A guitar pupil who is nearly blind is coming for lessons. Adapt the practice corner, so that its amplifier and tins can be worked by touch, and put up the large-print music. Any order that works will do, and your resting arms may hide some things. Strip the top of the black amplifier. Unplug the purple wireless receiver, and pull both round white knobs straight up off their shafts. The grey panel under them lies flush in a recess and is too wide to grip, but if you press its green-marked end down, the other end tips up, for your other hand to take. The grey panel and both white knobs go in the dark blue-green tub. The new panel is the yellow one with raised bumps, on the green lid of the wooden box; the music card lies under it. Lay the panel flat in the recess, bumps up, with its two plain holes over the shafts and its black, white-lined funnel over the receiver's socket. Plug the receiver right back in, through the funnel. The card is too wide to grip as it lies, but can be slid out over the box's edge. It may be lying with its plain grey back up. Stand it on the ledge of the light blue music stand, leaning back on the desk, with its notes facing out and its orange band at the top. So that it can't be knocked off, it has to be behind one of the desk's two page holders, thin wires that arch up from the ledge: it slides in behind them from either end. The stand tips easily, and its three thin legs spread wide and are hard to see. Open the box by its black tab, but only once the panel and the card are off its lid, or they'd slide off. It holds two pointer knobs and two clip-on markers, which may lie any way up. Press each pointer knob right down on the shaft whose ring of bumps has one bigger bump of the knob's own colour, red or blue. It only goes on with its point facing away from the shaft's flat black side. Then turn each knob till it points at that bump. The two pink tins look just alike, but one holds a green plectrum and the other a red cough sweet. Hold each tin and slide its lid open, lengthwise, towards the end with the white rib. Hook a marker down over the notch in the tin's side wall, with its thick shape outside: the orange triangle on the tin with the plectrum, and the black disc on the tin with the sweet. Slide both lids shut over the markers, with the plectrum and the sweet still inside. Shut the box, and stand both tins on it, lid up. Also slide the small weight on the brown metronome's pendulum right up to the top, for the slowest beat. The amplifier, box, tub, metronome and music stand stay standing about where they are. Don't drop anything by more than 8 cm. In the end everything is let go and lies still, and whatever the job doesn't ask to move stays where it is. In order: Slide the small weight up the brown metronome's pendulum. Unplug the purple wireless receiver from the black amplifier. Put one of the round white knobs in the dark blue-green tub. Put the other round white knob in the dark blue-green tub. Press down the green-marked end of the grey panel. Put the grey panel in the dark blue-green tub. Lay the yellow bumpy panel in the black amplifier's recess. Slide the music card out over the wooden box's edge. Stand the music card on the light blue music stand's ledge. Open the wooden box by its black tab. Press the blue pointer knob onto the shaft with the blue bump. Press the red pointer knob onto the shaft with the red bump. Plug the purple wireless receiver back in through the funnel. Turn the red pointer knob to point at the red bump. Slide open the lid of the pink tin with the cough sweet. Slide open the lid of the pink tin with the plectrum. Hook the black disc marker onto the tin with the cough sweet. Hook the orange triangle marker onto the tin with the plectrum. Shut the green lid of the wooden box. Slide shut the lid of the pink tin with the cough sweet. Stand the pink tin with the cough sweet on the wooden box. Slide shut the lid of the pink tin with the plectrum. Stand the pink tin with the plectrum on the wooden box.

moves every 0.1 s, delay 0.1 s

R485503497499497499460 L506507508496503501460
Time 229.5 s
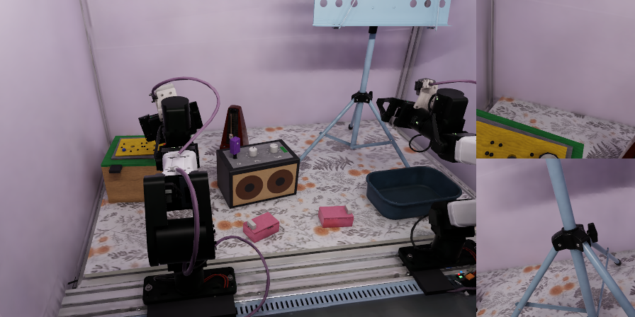C531 R607599498473502596594523525094 L455596474470499595594482530094

R471506494497495498460 L513514516492506503460
R462508493497493498476 L517519521489508504461
R460510492496494497500 L521519524488511505485
R463509494497496496500 L522511524490512506491
R464510495496497496500 L522503524492513506500
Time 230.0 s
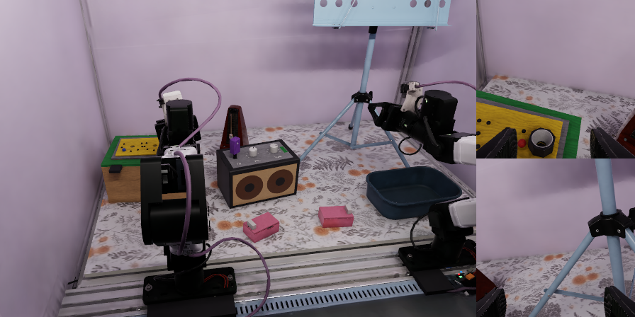C531 R595601494464505593591523534055 L458606479475513596596487527041

R464509495497497495500 L524504525492514506500
R464506495498497495500 L525506526492514506500
R464500495499497496500 L525506525493514506500
R462496496501496496500 L526508526492515505500
R461490497502496497500 L525507526492515505500
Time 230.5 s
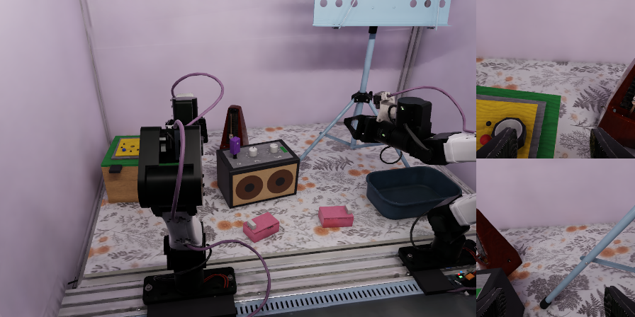C531 R579611490455517588589520541055 L465614488487527595599495515041

R462488497503496498500 L525506526493515505500
R459486496504495499500 L526507526493516504500
R458484496504494499500 L527509526492516504500
R458484497504494500500 L527509525492516504500
R456485496504494499500 L528509526492516504500
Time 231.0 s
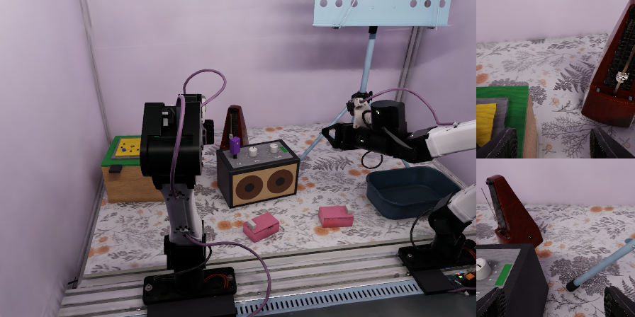C531 R563616487449526582586515549055 L471621497499540592600500501041

R455486495504494499500 L528511525492517503500
R455486495504494499500 L526511525492516503500
R455487496504493499500 L527512525492517502500
R454487496504493499500 L528513525492517502500
R455488495504493499500 L528512524492517501500
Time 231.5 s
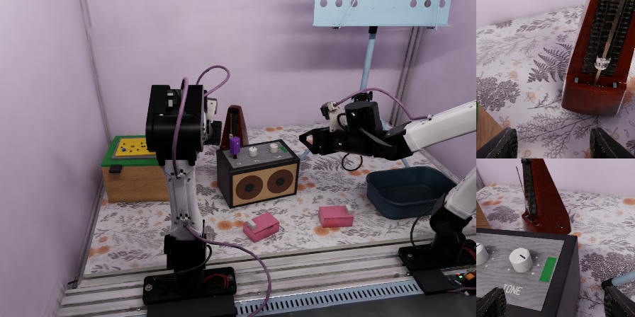C531 R547619484443531576581511557055 L478629507511552585599502485041

R452489493505492499500 L529514524492518501500
R452489493505492499500 L530514524492518501500
R453489494505492499500 L529514524492518501500
R451489494504492499500 L523508515495514500500
R452489493504492499500 L516501507497510499500
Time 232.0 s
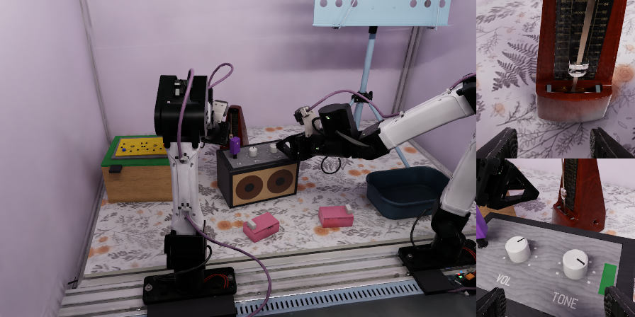C531 R531622481437535569575505565055 L486637516523562575595501469041

R453490492504492498500 L511495500500507499500
R466492493504494498500 L509492502501505499500
R471493493503494498500 L508490504502505499500
R475494494503495498500 L508490504502504499500
R474493494503495499500 L507490504502504499500
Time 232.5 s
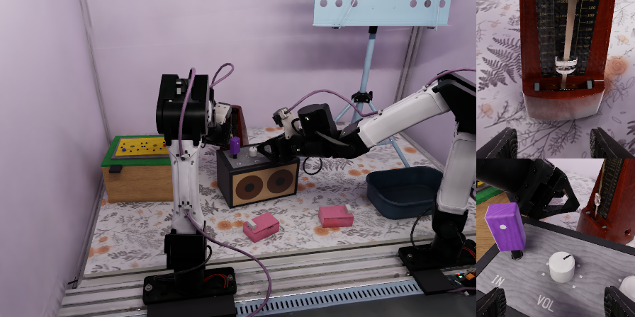C531 R518623479434536565571502571055 L487638517527564572594500465041

R474494493503494499500 L506494502502503499500
R478494493502495499500 L503499500
R480492494502495499500
R481491494502495500500
R481491494502495500500
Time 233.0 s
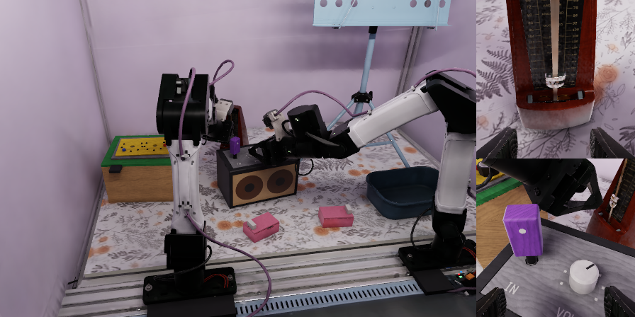C531 R513624478433538564568499573055 L489636517530563572592500462041

R481493494502495500500
R482493493502495500500
R485492493502496500500
R488491494502497501500
R489490495502497501500
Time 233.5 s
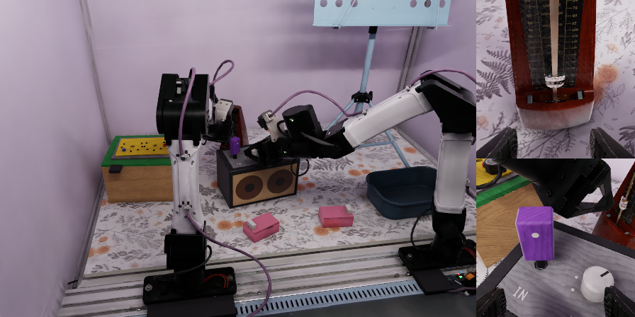C531 R510625478432539562567498574055 L489636517530563572592500462041

R490490496502497502500
R490490496502497502500
R491491496501498502500
R494494497 L499502499
R497497498 L499502499
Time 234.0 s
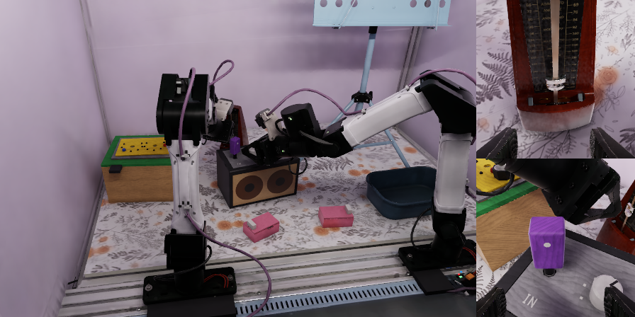C531 R508623477430537561565497576055 L489636518530562573592500462041

L499503499
L499502499
hold
hold
hold
hold
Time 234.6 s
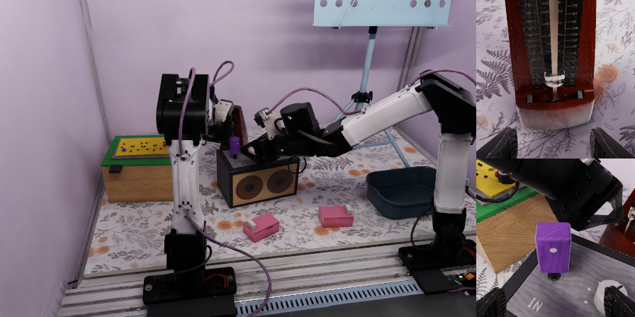C531 R507622477430537561565498576055 L489637517530562572592500462041

L505498508499494500500
L511497514499488500500
L510496514499489500500
L509495519501490500500
L502494522502491500500
L500495524502491500500
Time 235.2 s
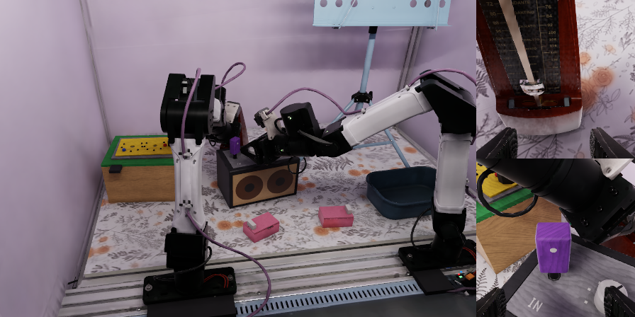C531 R507622477430537561565498576055 L494639519525565572594500467041

L499493519503493500500
L501492517503495499500
L502490515504497499500
L503491517504497499500
L503493517504498499500
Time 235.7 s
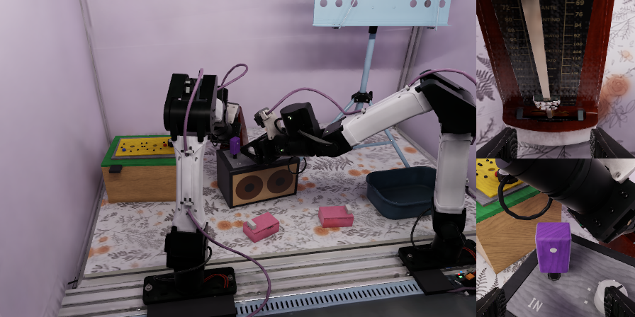C531 R507622477430537561565498576055 L493642523521566572596500472041

L504492517504498499500
L504491518504498499500
L503489516504498499500
L503487513504498499500
L502486511504498499500
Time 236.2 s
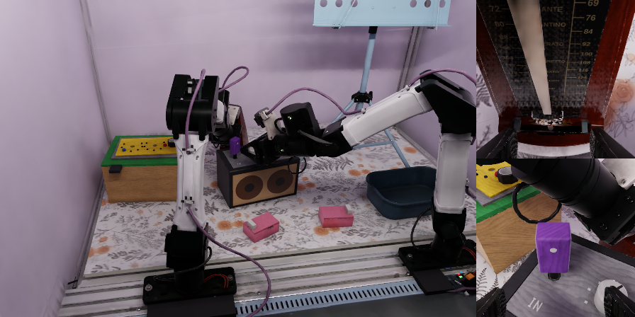C531 R507622477430537561565498576055 L494644525520566572596500473041

L502486510504498499500
L502486510504498499500
L502486510504499500500
L502488509503499500500
L501493505
hold
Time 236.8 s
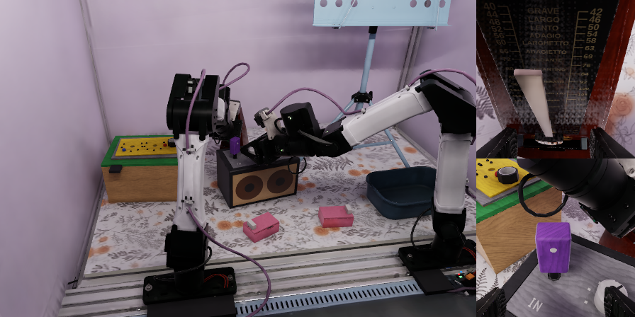C531 R507622477430537561565498576055 L494640528520563575596501474041

L499503499
L500503499
L500502499
hold
hold
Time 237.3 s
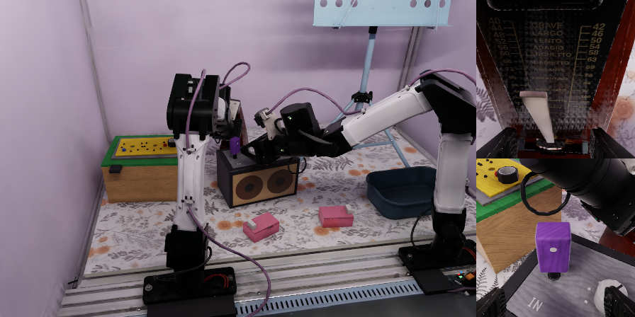C531 R507623477430537561565497576055 L494641528519563575597501474041

hold
hold
L500501499500500500470
L500501499500500500470
L500501499500500500481
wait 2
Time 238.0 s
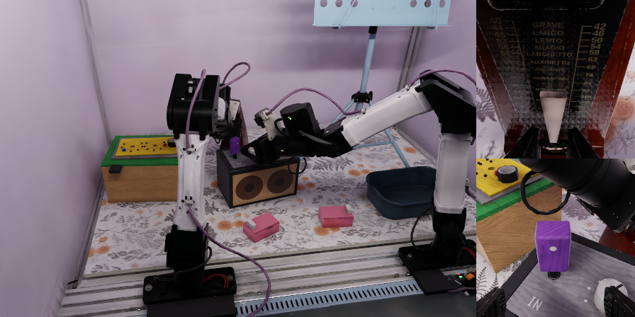C531 R507623477430537561565497576055 L494641528519563575597501474015

hold
L500493499500500500506
L500486499
L500479499
L500472499
L500467499
L500462498
L500458498
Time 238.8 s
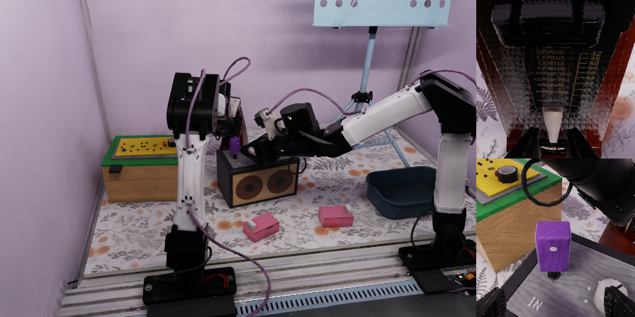C531 R507623477430537561565497576055 L494638529519565573597501474015

L500456498
L500463497
L500471497
L499477497
L500480497
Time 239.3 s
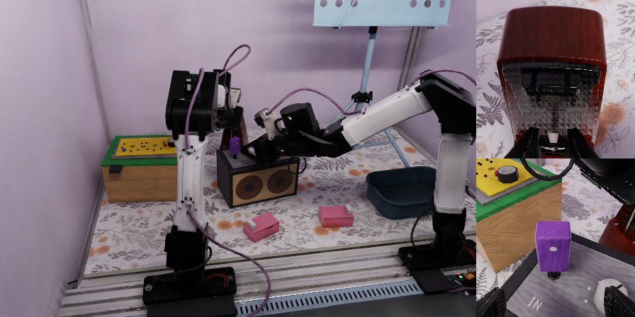C531 R507623477430537561565497576055 L494631529519565573597501474015

L500480498
L500481498
L500485500
L500492500
hold
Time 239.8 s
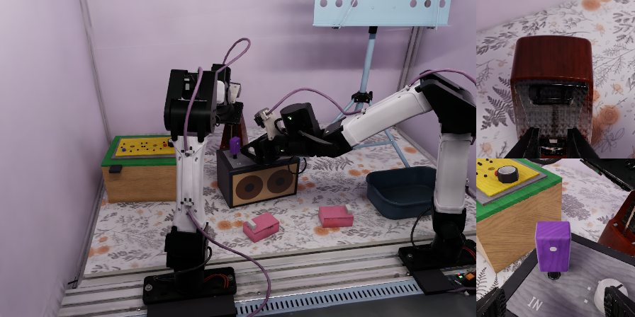C531 R507623477430537561565497576055 L494626528519564575597501474015

L500502502
L500502502
L500502502
L500502502
L500502502
L500502502
L500502502
L500502502
L500502502
L500502502
L500502501
L500502502
L500502501
L500502501
L500501501
L500502501
L500499501
L500496501
L500497501
L500497501
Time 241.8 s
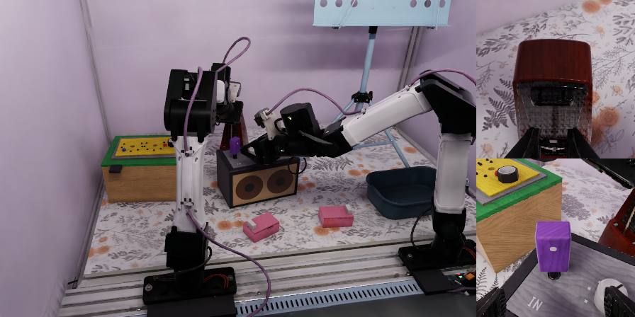C531 R507623477430537561565497576055 L494626528519563575597501474015

L500497500
L500497499
L500497499
L500498499
L500499499
hold
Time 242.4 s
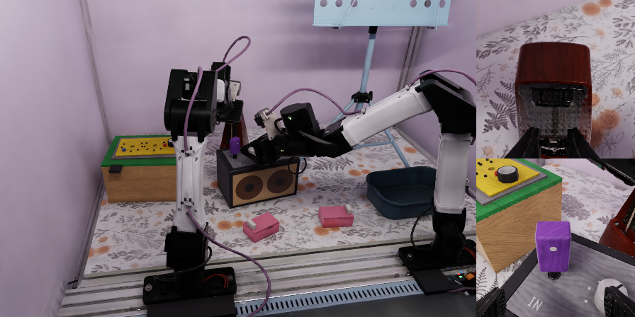C531 R507623477430537561565497576055 L494625529519563575597501474015

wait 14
L500498499
L500495498
L500495498
L500496499
L500498498
L500499498
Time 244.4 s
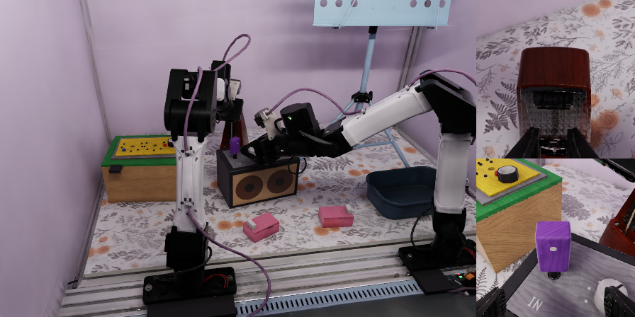C531 R507623477430537561565497576055 L494624529519563575597501474015

L500499498
hold
L500499499
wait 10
L500496499
L500494500
L500494500
L500494501
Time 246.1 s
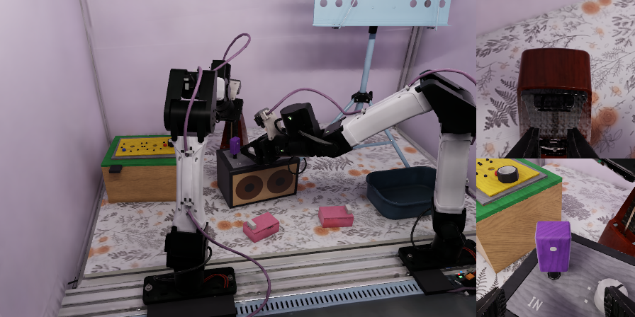C531 R507623477430537561565497576055 L494624528519564574597501474015

L500494502
L500494502
L500494502
L500494503
L500494503
L500494503
L500494503
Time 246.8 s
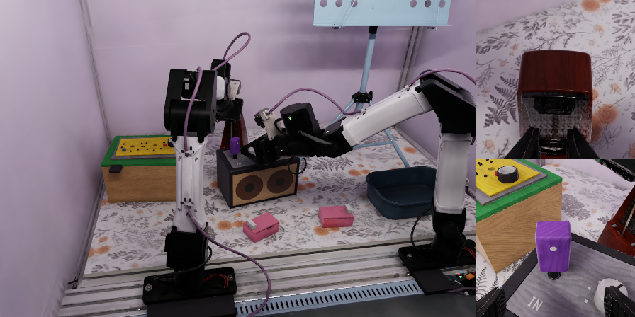C531 R507623477430537561565497576055 L494624527519565574597501474015

L501494503
L500494503
L501494503
L501494503
L501495503
L500494503
L500495503
L500495503
L500495503
L501495503
L500495503
L500496502
L500497502
L500497502
R492503506 L500497502502500499526
R485505512500501499500 L500497502501500499526
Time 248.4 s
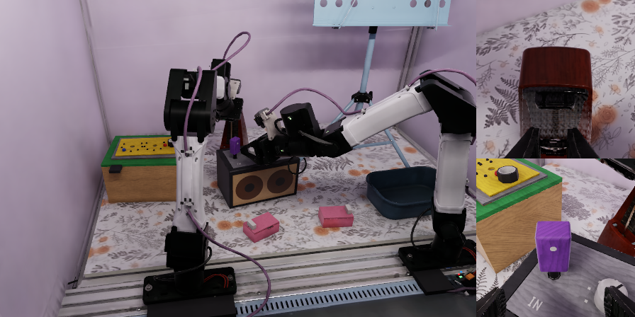C531 R507623477430537561565497576055 L494623528519564574597501474018

R478507518501502500500 L500500500500500500518
R474503522 L500515494494500501500
R474498523502503502500 L499528491491500501500
R475495524502503503500 L499530491490500501500
R482491521502503503500 L496522482490500501500
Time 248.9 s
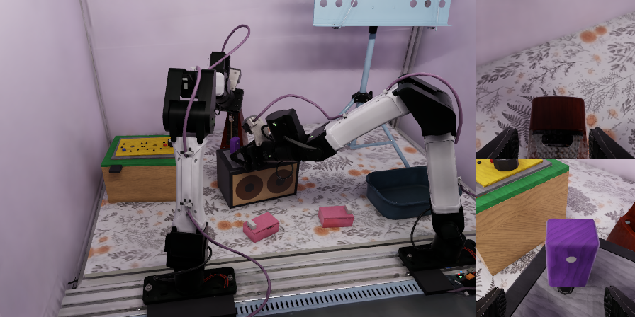C531 R499629480431540561565496576055 L495615530520557580597502474039

R491491516501503502500 L495515475491500501500
R497490511501502502500 L494507472492500501500
R499489510 L495497477496500501500
R499490509 L496488481
R499490509 L495491483
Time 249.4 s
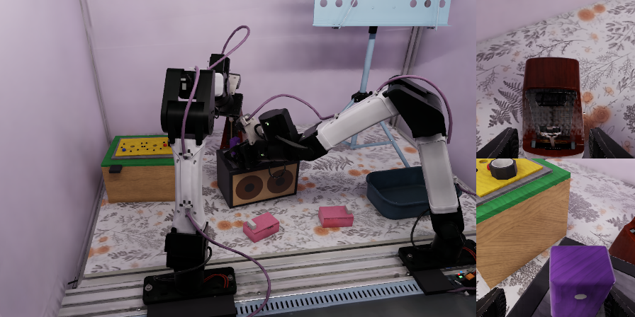C531 R496629482431539562566497575055 L494617524520562576597501474039

R499491508 L495498483497500500500
R499495505 L495501484496500500500
L494501485497500500500
R501504500 L494501486497500501500
R501505499 L494500486
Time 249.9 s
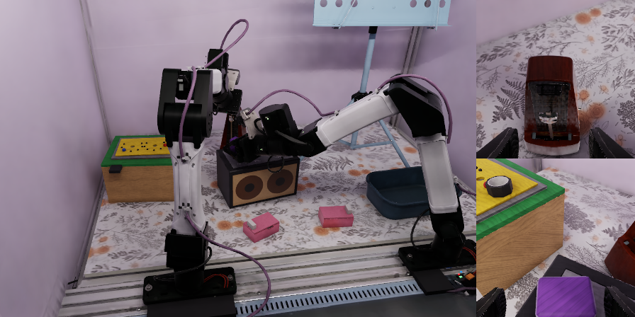C531 R495626485431536563567498574055 L493614521520561576597500474039

R501504499 L495499487
R501503500 L495501489
R501503499 L495503491
R500502500 L496506492
L496507493
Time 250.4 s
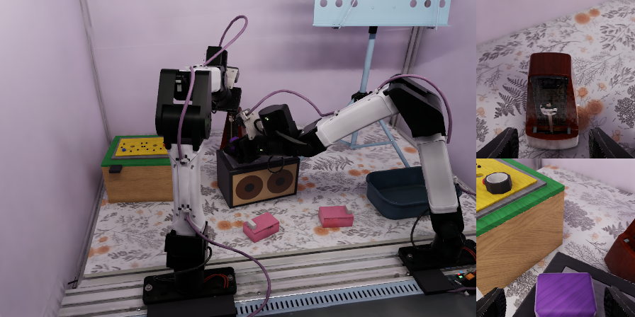C531 R495627484431537563567497574055 L493611519520561576597500474039

L496507494
L496506494
L497504495
L498502497
hold
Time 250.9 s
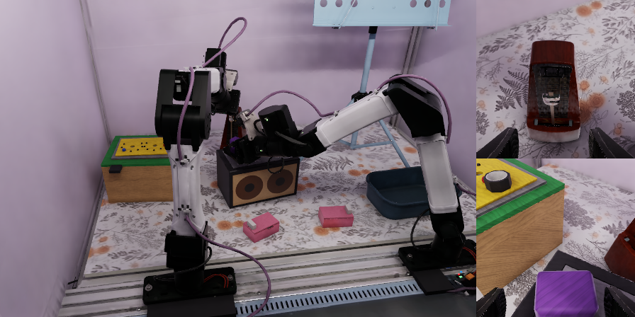C531 R495627484432537563567497574055 L492613517520563575597500474039

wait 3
R503498500500501500500
R505495500500502500500
R505495501
R505495500
R504494500
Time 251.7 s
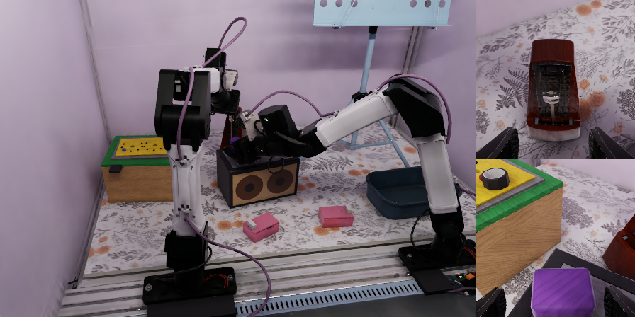C531 R496628485432538563567497574055 L492613517520563575596501474039

R503494500
R503494499
R503493500
R503494500
R503494499
R502494499
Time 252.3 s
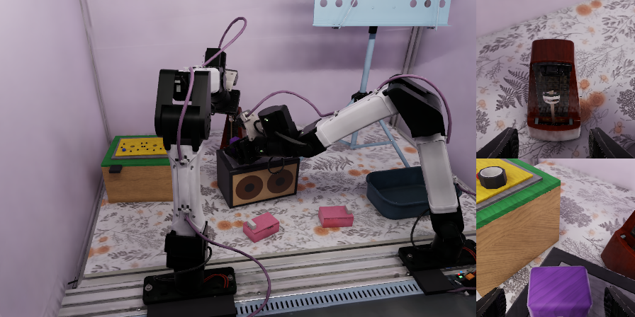C531 R496628485433538564568496573055 L492613517520563575596501474039

R502494499
R502497499
hold
R501504499
R500504500
